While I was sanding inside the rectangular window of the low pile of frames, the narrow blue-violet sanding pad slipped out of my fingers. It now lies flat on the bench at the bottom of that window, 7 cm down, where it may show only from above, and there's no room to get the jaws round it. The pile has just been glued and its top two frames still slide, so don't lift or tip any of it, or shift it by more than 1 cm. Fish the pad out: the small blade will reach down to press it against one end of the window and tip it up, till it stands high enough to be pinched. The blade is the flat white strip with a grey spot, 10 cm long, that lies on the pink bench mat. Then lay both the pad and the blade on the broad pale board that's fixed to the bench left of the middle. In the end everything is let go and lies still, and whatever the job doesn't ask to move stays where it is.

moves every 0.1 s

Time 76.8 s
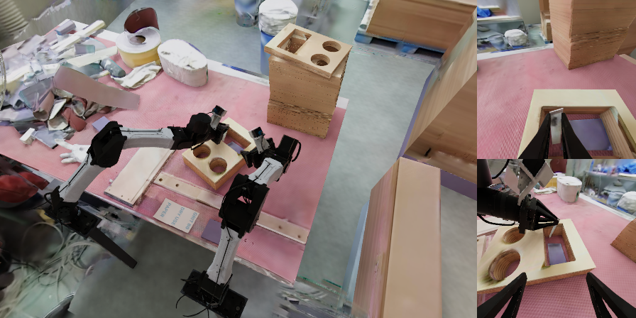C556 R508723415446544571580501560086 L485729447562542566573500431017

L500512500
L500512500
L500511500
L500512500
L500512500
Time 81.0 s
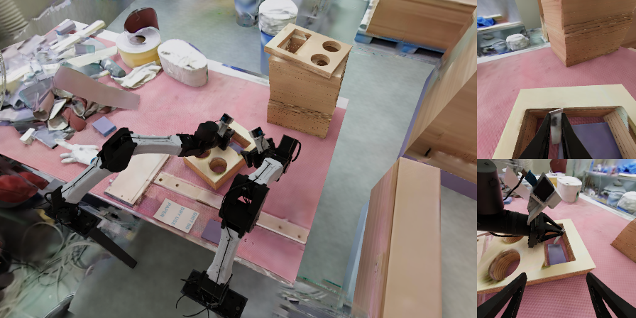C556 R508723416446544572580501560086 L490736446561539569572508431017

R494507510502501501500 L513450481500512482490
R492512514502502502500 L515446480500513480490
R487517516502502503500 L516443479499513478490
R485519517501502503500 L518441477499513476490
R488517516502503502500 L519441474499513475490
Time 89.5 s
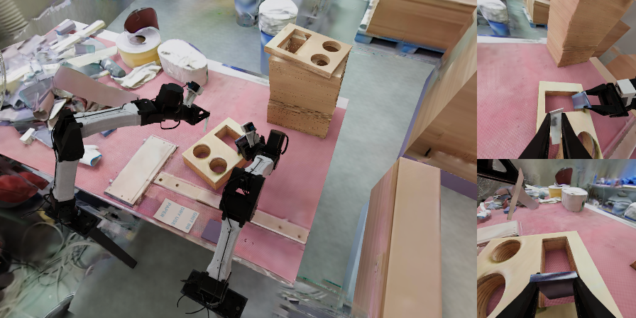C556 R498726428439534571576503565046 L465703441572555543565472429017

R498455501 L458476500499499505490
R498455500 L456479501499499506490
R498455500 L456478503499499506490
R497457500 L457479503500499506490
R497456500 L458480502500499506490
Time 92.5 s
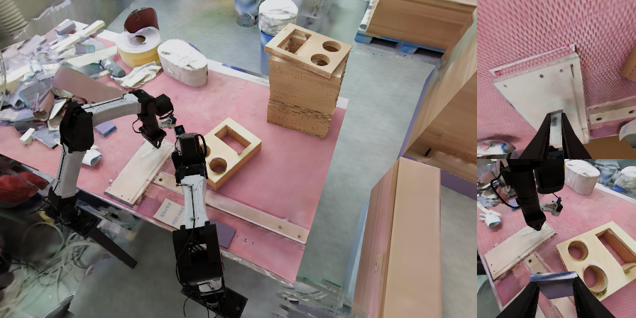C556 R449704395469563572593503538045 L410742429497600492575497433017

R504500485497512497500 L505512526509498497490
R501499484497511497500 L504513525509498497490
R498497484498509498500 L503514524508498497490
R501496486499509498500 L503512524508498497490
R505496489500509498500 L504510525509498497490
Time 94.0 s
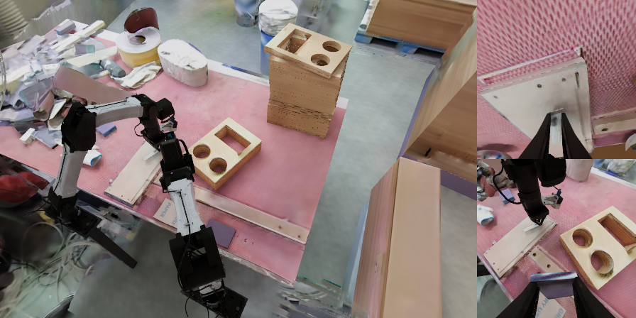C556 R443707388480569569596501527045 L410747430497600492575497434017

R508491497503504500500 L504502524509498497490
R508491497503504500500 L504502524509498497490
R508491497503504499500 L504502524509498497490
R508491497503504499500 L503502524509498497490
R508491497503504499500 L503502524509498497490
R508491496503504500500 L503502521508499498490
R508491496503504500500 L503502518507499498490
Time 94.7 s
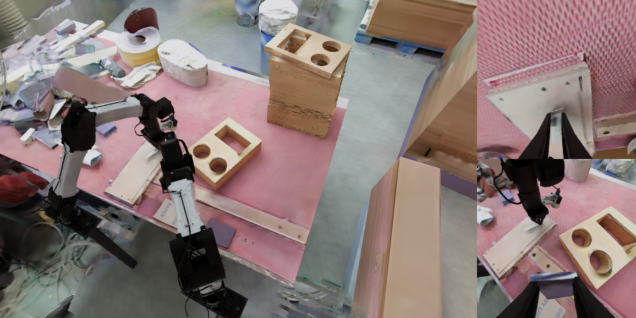C556 R444706388481569570597501526045 L410748431497600494575498434017

R507493497502503500500 L504502517506499498490
R506497498 L504502517506499498490
R505498498 L504502517506499498490
R505498498 L504502517506499498490
R505498498 L504502517506499498490
R505498498 L504502517506499498490
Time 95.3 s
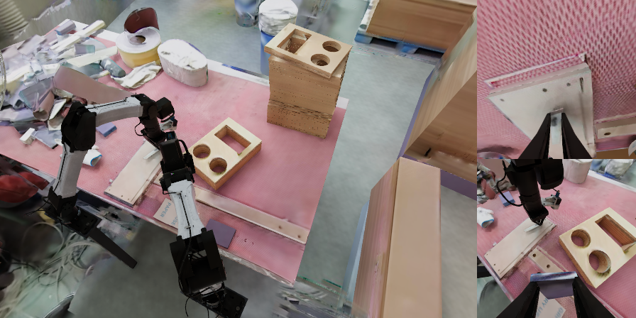C556 R444705387481568571597501525045 L410748432497600495575499434017

R505498498 L504501515505499498490
R505498498 L504499512505499498490
R505498498 L504497508503500498490
R504498498 L503497506503500498490
R504498498 L503497504
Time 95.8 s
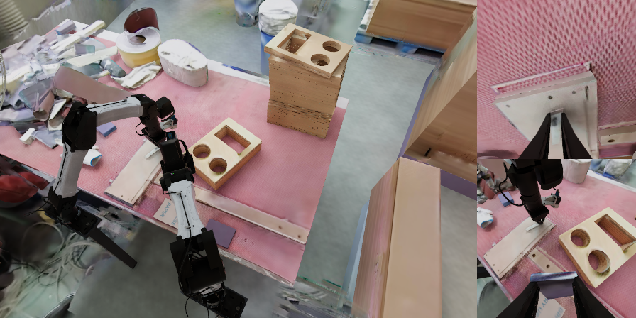C556 R444705387481568571597501525045 L410749435498600498576500434017

R504498498 L503497504
R504498498 L502497503
R504498498 L501497502
R504498499 L501497502
R503499499 L501497502
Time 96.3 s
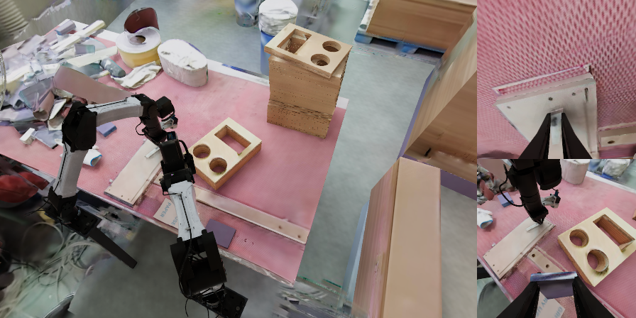C556 R445705387482568571597500524045 L410749435499600499576500434017

L501497502
R502501500 L501497502
L501497502
R494504501499502499500 L501497502501500499524
R487507501498503499500 L501497502501500499524
R474512503496505499500 L501492501501500499520
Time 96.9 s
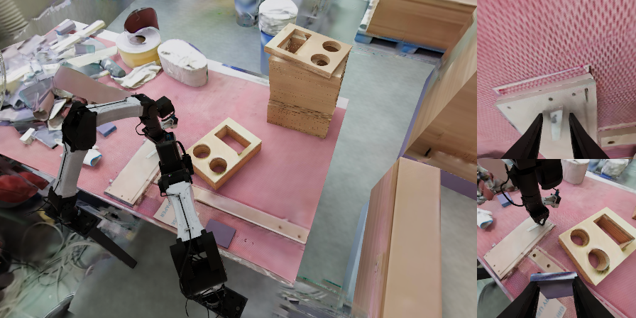C556 R442705386483568571597500523045 L410749435499600499576500435040

R466517506494507500500 L501487501
R465518509493508500500 L501483501
R466517510493510500500 L501472501
R466516510494511499500 L500464500
R464517510494512499500 L499457499
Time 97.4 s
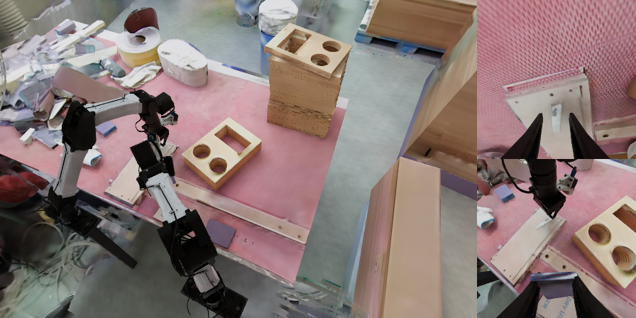C556 R428711387487574566598501518045 L411745437500600500576500435040

R476515507495510499500 L497465497
R477516506494510499500 L489467496
R475517506494511499500 L482468495500499500500
R466519508493511498500 L478462498502498499500
R473519504494508498500 L483463499503498497500
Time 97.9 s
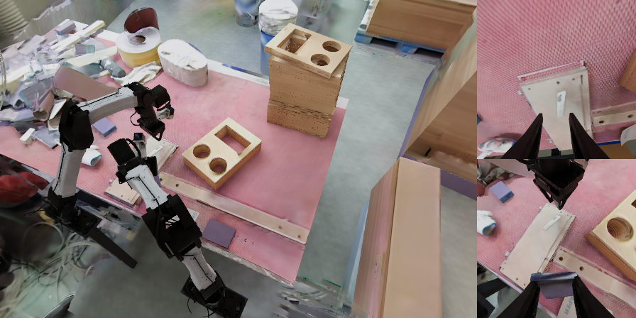C556 R412716390493578562600503508045 L408735438500600500577500436040

R476521502493508497500 L476467499505498496500
R477521503492510497500 L468474499505498496500
R468522506492510497500 L461476500506497496500
R475522502493508497500 L474478505506498495500
R479526498492508496500 L476476507508498494500
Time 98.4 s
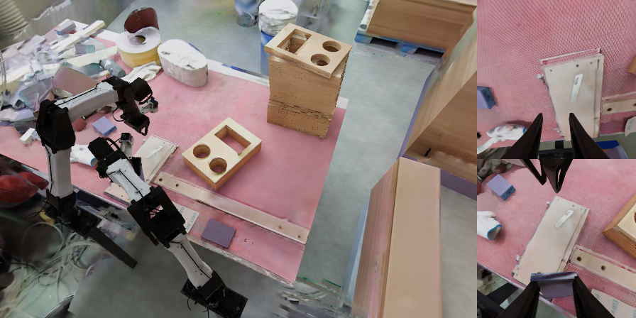C556 R399721392497582557600504500045 L396728438502600503580500440040

R481526500492509495500 L474478507509498494500
R475526504493509496500 L465478505508497494500
R480532502493507495500 L461474507510496493500
R491537499493505494500 L463473509511497492500
R499536500494505494500 L467475507510498492500
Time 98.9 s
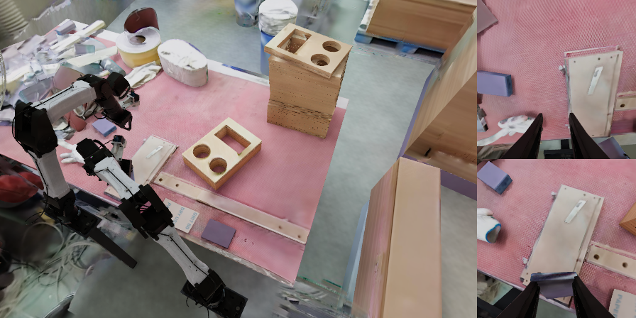C556 R389728393501585552600503493045 L380723440505599511584502446040

R503536505496504495500 L474478506509500493500
R503537509498503496500 L480481505507500493500
R504538511499502497500 L492486502505502494500
R504539514499501497500 L500489500504502495500
R505541513499501497500 L506491498503503496500
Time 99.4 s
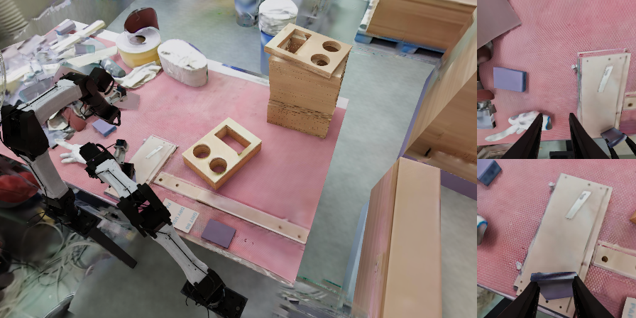C556 R388736395503586550600502490044 L370718443508598517586502449040

R506543514498501497500 L506492497503502496500
R504546511498500497500 L506491497503502496500
R502547508497499497500 L506491497503502496500
R501544504497499497500 L506491498503502496500
R501540500496499497500 L506491498503502496500
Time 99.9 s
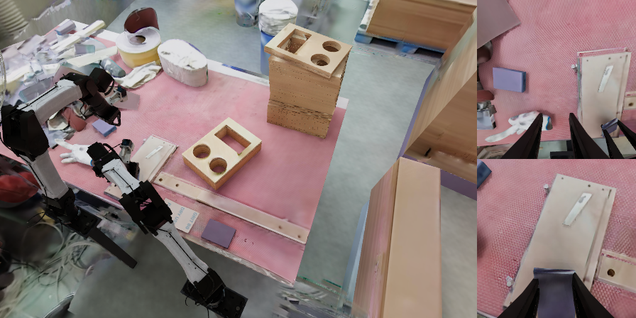C556 R390742400504585552599502489044 L370719443508598517585502448040

R501536498496499497500 L506491498503501496500
R501533496495499497500 L506491498503501496500
R501532496495499496500 L506491498503501496500
R501531495495499496500 L506491497503501496500
R501531495495499497540 L506491497503501496500
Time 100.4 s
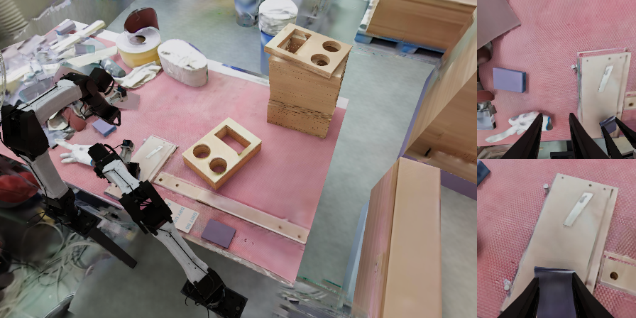C556 R390744400504585553599502488052 L370719443508598517585502448040

R501530495494499497540 L506491497503501496500
R502528495495499496524 L506490498503501496500
R501525496495499497500 L506490498503501496500
R501521496496499497500 L506491498503501496500
R501520496496499497500 L505493498502501497500
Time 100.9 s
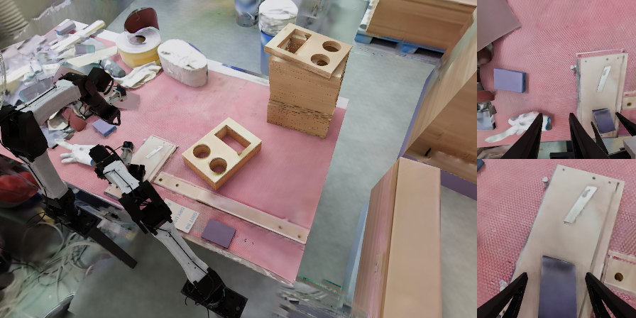C556 R390746400504586551599502489084 L370718443509598518585502448040

R502520497496499497500 L505495498502501497500
R502515496496499497500 L505495498502501497500
R502510495496499497500 L505495498502501497500
R502498494497499497500 L505494499502501497500
R501486493497499497500 L505494499502501498500
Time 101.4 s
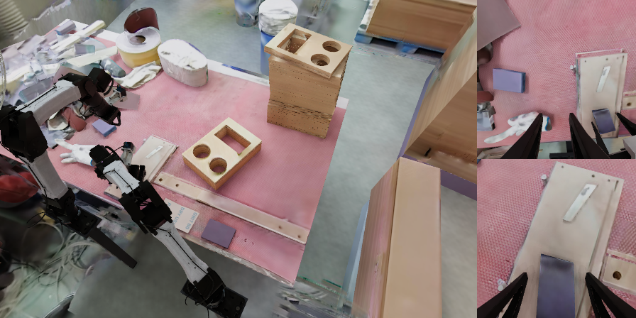C556 R391746399505586550599500489084 L371718443510598518585501448040

R500473492 L504494499
R500464492 L504494499
R502474492 L504494499
R506474491500500498500 L504494499
R508474491501500498500 L504494499
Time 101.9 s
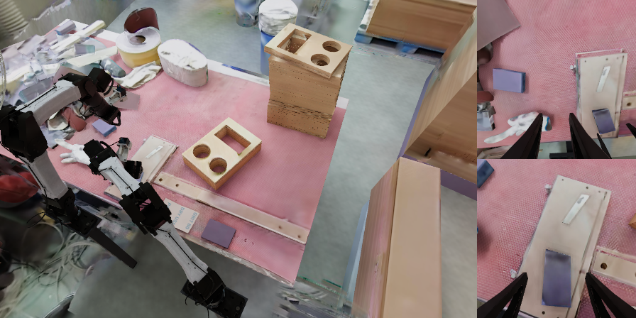C556 R390738398505587550599500490084 L371718443510598518585501448040

R508470492503500498500 L504494499
R508471493504500498500 L504494499
R509477494503500498500 L504494499
R508487495502501497500 L503494499
R507490497501501497500 L503496499
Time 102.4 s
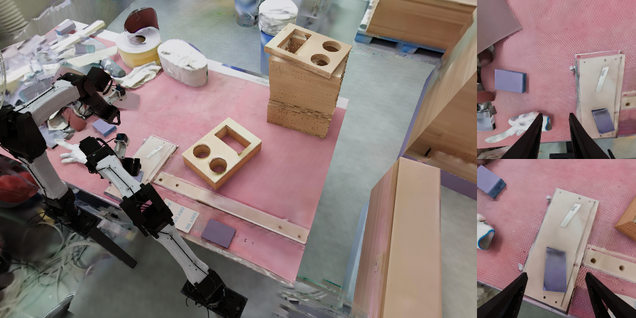C556 R391729396504585553599501490084 L371717443510597520585501448040

R507491497501500497500 L502499500
R507489496501500497500
R507486497502500498500
R507484497503500498500
R506486497502500497500
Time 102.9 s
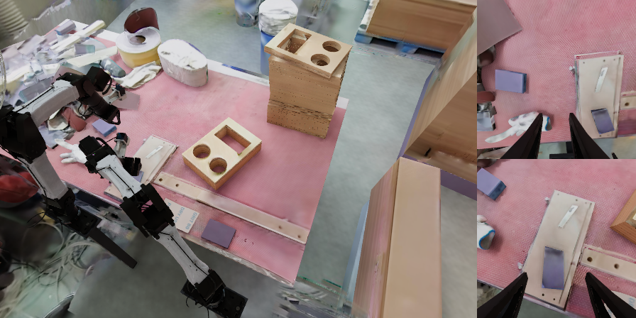C556 R393726395505584553599501489084 L371716443511597520585501448040

R505490498502500497500
R504493498
R503493499
R503493499
R503493499
R503494499
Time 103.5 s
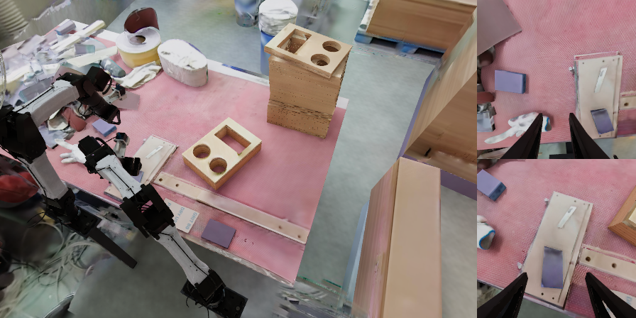C556 R393726395506584554599500489084 L371716443511597520585501448040

R503493499
R502494500
R502493500
R502493500
R502493500
R501493500
R501493500
R501493500
R501493500
R501493500
R501493501
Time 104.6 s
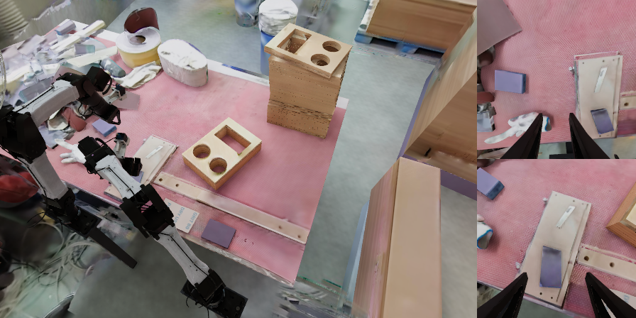C556 R393726395507584554599499489084 L371716443511597520585501448040

R501493501
R501493501
R501493501
R501494501
R501493501
R500494501
R500495501
R500496501
R500496501
R500496501
R500496501
R500496501
R500496501
R500496501
R500496501
R500497501
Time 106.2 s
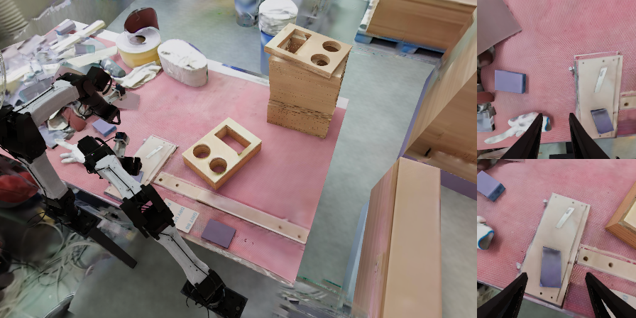C556 R394724395507584554599499489084 L371716443511597520585501448040

R500498500
hold
hold
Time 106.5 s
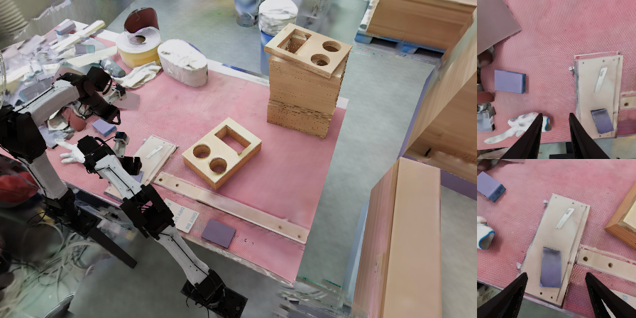C556 R394724395507583555599499489084 L371716443511597520585501448040

done
